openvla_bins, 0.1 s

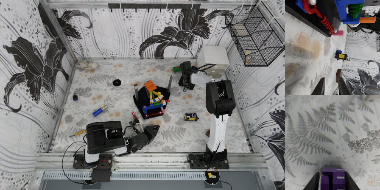R 303 -68 1066, 22 13 97, 88 41 -25, 41. L 82 189 883, 70 -38 60, 24 -67 -70, 20. Camera 903, -1 -52 -86

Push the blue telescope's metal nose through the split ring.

127 129 123 127 128 128 115 128 128 128 128 128 128 57
